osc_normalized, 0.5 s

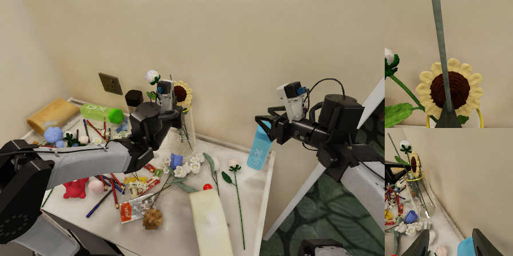R 327 -202 283, 76 59 -27, 62 -79 -1, 55. L 416 58 263, 95 -30 -2, -30 -95 1, 0. Camera -119 1 704, 68 0 -73, 1 -100 0

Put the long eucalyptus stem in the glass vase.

[-0.127, 0.139, -0.241, -0.219, 0.417, -0.289, -0.18, -0.001, 0.001, 0.001, 0.013, 0.002, -0.014, 0.48]
